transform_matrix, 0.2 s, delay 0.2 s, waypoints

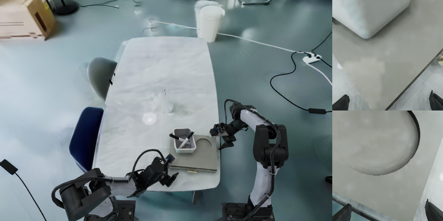R 352 -202 29, -19 53 -83, 95 32 -1, 86. L 206 46 27, 53 -57 -62, -73 -68 1, 91. Camera -91 36 981, 55 3 -83, 2 -100 -2
right matrix: -0.255 0.948 -0.191 0.352 0.785 0.319 0.531 -0.202 0.564 -0.014 -0.826 0.029; gripper: 0.086
left matrix: 0.428 -0.732 0.530 0.206 -0.454 -0.681 -0.574 0.046 0.782 0.006 -0.624 0.027; gripper: 0.091

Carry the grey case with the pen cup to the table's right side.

right matrix: -0.218 0.967 -0.128 0.360 0.800 0.253 0.544 -0.235 0.558 0.016 -0.829 0.093; gripper: 0.092
left matrix: 0.414 -0.768 0.489 0.196 -0.499 -0.641 -0.584 0.068 0.762 -0.002 -0.648 0.093; gripper: 0.092
